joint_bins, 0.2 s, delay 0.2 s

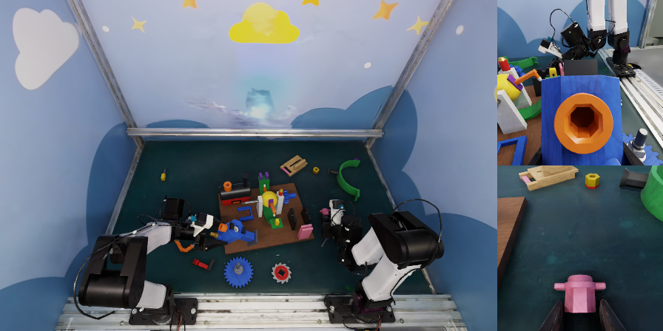R joints 6 99 7 62 0 1, 322 -270 15, 87 9 -49, 9 -100 -1, 32. L joints -3 82 28 -13 83 69, 200 123 130, -3 -99 -11, -100 3 -4, 57. Camera -132 60 879, 64 -2 -77, -1 -100 2

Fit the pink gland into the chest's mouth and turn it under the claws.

128 130 128 131 128 129 30 128 128 128 128 128 128 119
